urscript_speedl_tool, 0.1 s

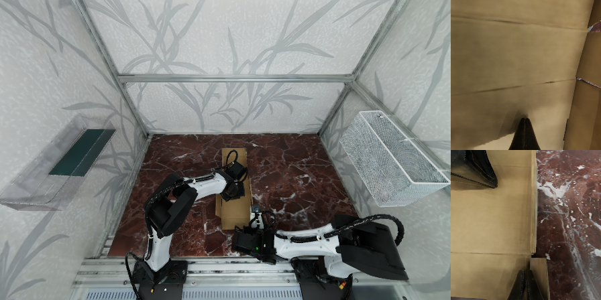R 121 772 221, -1 73 69, 100 -1 4, 0. L 62 782 356, 33 93 15, 94 -33 2, 0. Camera 798, 0 77 64, 100 0 0

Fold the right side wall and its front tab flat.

speedl(in_tool([-0.012, 0.069, 0.013, 0.02, 0.01, 0.03]), a=5) # right
rq_move(255) # right
speedl(in_tool([0.000, 0.000, 0.000, 0.03, -0.01, 0.00]), a=5) # left
rq_move(255) # left
